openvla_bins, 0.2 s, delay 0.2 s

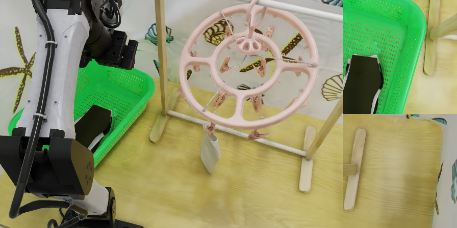R 503 5 615, 9 19 98, 98 17 -12, 92. L -133 -119 704, 12 21 97, 97 19 -16, 92. Camera 780, 1 -63 -77

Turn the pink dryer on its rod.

112 137 129 153 137 132 155 121 137 145 115 126 133 255
